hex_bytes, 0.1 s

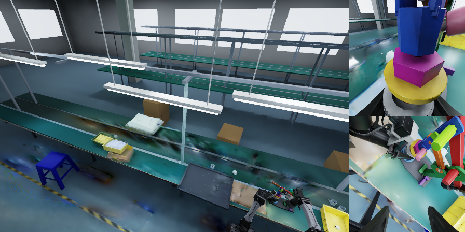R 1075 1514 847, 11 90 43, 89 -28 36, 60. L 1082 1681 1002, 98 15 14, 14 0 -99, 60. Camera 1754, 0 54 84, 100 0 0

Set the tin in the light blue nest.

80080080080080080058C7EF8048077F57FF814CBF
